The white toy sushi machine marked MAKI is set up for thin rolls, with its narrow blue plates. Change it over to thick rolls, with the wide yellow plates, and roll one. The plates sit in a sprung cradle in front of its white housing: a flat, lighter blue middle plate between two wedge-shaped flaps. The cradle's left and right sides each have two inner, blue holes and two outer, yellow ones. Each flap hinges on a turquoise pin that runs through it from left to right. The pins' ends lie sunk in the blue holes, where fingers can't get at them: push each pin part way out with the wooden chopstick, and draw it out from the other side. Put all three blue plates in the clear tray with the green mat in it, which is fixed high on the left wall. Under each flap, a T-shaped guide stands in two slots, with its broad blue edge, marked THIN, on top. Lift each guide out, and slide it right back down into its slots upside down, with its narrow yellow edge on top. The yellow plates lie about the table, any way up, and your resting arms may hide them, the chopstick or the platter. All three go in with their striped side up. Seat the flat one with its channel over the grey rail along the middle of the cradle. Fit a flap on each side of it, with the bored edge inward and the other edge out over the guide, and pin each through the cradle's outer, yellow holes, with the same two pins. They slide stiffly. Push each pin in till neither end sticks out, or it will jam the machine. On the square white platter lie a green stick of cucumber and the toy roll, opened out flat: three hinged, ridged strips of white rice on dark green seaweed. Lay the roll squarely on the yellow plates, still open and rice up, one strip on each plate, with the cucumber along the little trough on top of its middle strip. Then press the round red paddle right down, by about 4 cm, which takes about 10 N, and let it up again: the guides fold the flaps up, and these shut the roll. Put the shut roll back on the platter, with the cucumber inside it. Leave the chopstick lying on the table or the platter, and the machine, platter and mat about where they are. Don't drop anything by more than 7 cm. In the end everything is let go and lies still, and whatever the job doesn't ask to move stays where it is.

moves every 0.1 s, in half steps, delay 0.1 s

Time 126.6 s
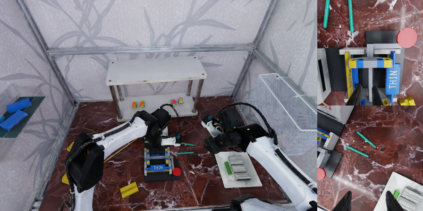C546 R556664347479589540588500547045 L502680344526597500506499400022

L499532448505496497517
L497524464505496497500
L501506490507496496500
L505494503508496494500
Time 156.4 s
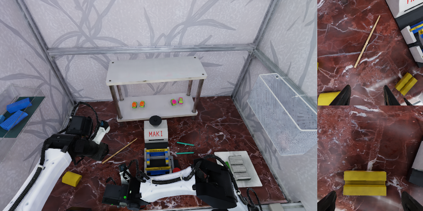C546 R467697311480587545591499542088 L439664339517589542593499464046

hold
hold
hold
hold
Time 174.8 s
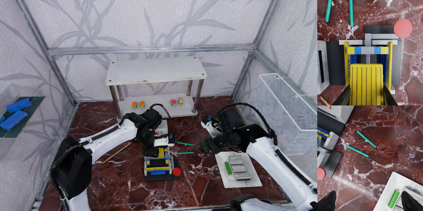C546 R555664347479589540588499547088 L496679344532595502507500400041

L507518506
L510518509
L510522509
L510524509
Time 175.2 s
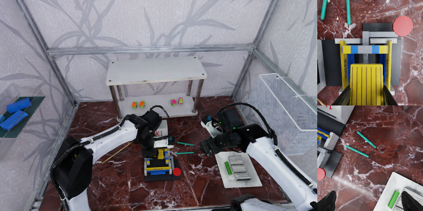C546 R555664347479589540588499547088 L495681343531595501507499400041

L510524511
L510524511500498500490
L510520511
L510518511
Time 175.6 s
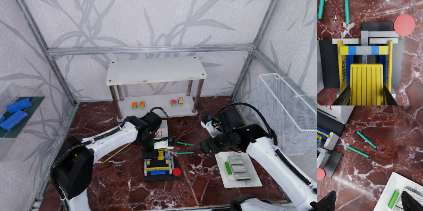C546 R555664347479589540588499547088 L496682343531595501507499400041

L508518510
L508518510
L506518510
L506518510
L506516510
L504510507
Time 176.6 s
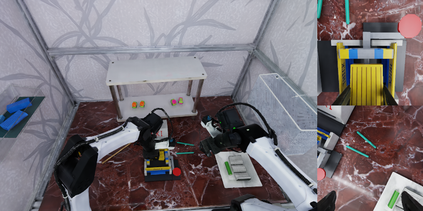C546 R555664347479589540588499547088 L496685344531595501507499400041

L502496500
L502496500
L502496500
L502496500
hold
hold
L500496502
L500496502
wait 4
L504500501
L510502501
L516502502
L520506503500500498490
L518510502500500492490
L516514504502500484490
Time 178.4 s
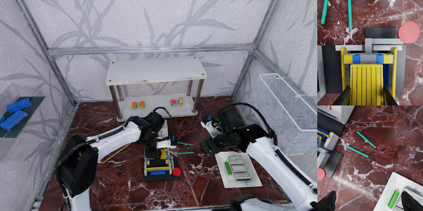C546 R555664347479589540588499547088 L499684345532595503507500400041

L516514504502500478490
L516516504503502472490
L514518502503502472490
L510520501503502472490
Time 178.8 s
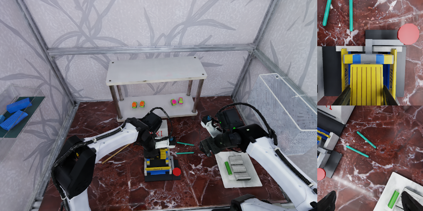C546 R555664347479589540588499547088 L498684345537593503508500400041

L507520498502502478490
L503522497502504484490
L503522497501504490490
L500524498502504492490
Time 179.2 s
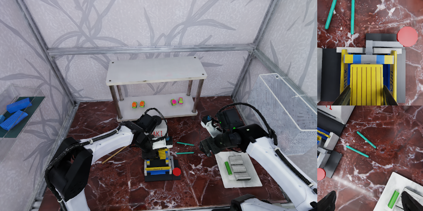C546 R555664347479589540588499547088 L498685345546589503509499400041

L500528498
L497530497
L495532495
L497524495
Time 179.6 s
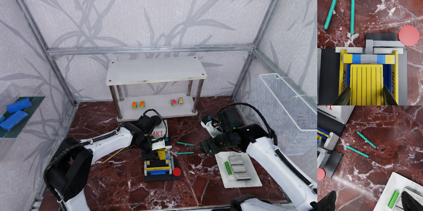C546 R555664347479589540588499547088 L498687345548587504509499400041

L498520493
L499516496
L499516496
L499516496
L499516496
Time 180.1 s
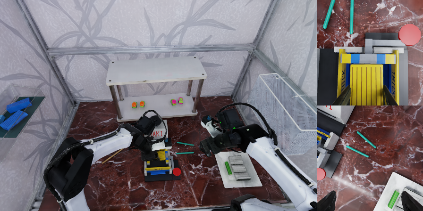C546 R555664347479589540588499547088 L498688345549587504509500400041

L499514496
L499510496
L499506496
L497506495
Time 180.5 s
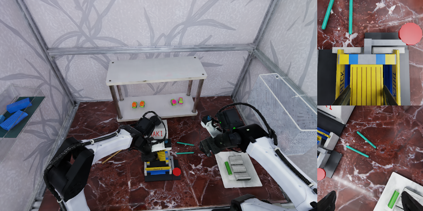C546 R555664347479589540588499547088 L498689344549587504507501400041

L497506495
L497506495
L497506495
L497506495
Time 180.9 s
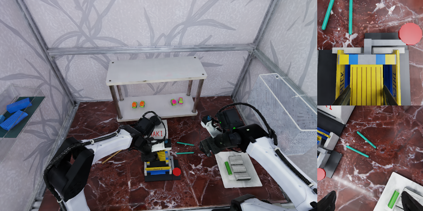C546 R555664347479589540588499547088 L498689344550587504507501400041

L497504495
L497504497
L497504497
L497504497
L497504497
L497504497
L497504497
L497504497
L497504497
L497504497
L497504497
L497504497497500503516
L497504497497500503516
L499502498498500501512
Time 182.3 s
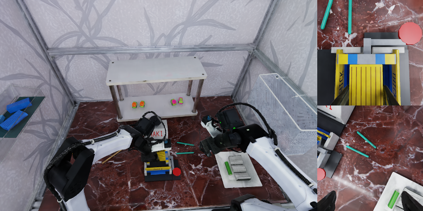C546 R555664347479589540588499547088 L497690344549587502507499400050

L504486507
L508480510507500496500
L508480510507500496500
L508480510507500496500
L507480512507500496500
L502460507505500497500
L498440500502500500500
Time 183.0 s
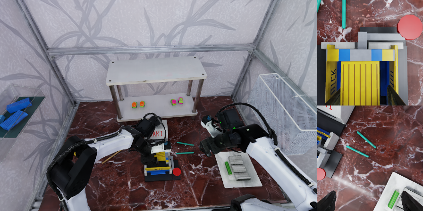C546 R555664347479589540588499547088 L497692343547588500507496400055

L489432503502498500500
L480438507501496502500
L443462514498492510500
L410480521496488517500
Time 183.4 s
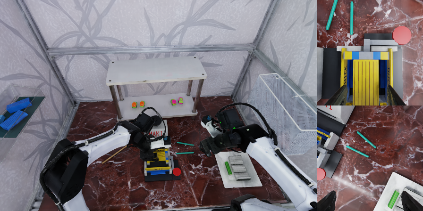C546 R555664347479589540588499547088 L496682344548588503508499400055

L368482522494482523500
L343478518493480527500
L327468506491478529523
L324466495489478528523
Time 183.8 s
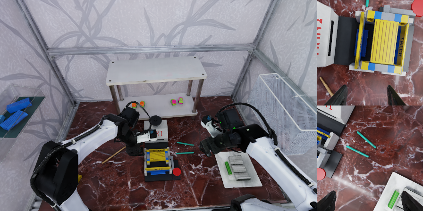C546 R555664347479589540588499547088 L479680349540591506519497402055

L324470480484474531520
L324474472478472531509
L328488494472464538508
L333500517467458541500
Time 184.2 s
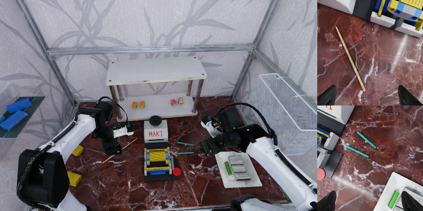C546 R555664347479589540588499547088 L447673351524597508541497409086

L341528542460452545500
L345554551451448545500
L344572545449446545500
L345574535451446545500
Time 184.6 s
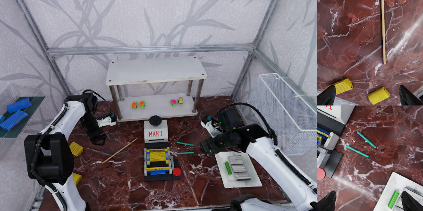C546 R555664347479589540588499547088 L422676362504600499563497422089

L352572514455452540500
L363572502458456537500
L388566488462464529500
L406562480465470524500
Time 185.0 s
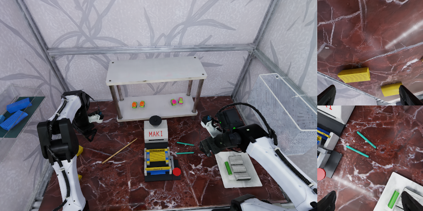C546 R555664347479589540588499547088 L402685371490598484579498439089

L435548473469478517500
L452540471472484512500
L474526471478490507500
L489518470480494505500
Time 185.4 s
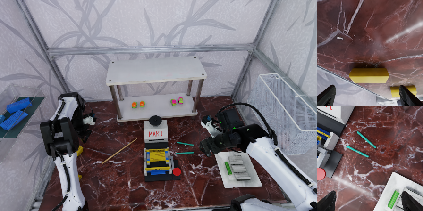C546 R555664347479589540588499547088 L389693372483595474586502450089

L495514470481496503500
L499514473483496502500
L498514475484498500500
L500516475484498500500
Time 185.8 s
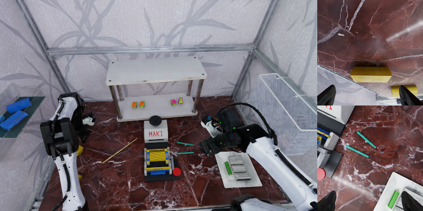C546 R555664347479589540588499547088 L388693372482594472587502451089

L499514479485498500500
L500510484489498501500
L498502491
L499498498
